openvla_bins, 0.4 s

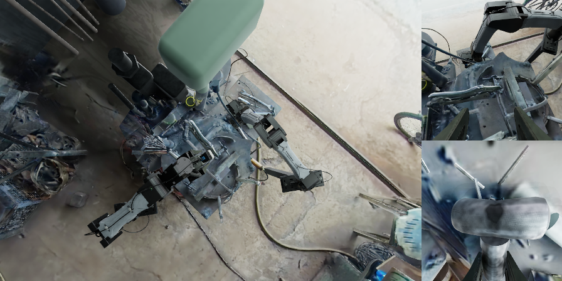R 154 -107 1532, -11 15 98, 81 -56 18, 26. L -29 71 968, 62 -32 72, 51 86 -6, 55. Camera 2073, -1 -5 -100

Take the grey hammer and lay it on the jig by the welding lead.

129 86 105 151 104 157 16 128 128 128 128 128 128 153
